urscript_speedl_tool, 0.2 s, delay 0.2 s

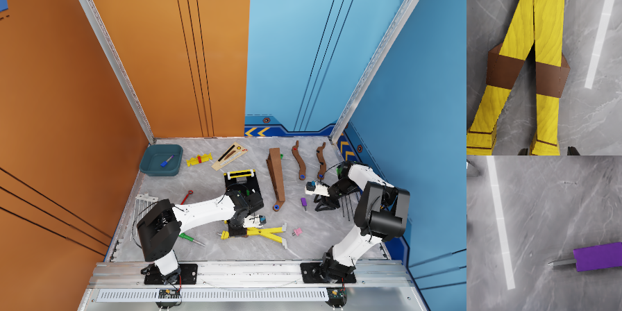R 366 810 385, -45 88 -10, 19 21 96, 44. L 1 811 277, -1 100 0, 10 0 -100, 26. Camera 876, -1 76 64, 100 1 0

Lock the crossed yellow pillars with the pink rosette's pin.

speedl(in_tool([0.009, -0.039, 0.006, 0.18, 0.14, -0.08]), a=5) # right
rq_move(137) # right
speedl(in_tool([0.000, 0.000, 0.000, 0.00, 0.00, 0.00]), a=5) # left
rq_move(186) # left
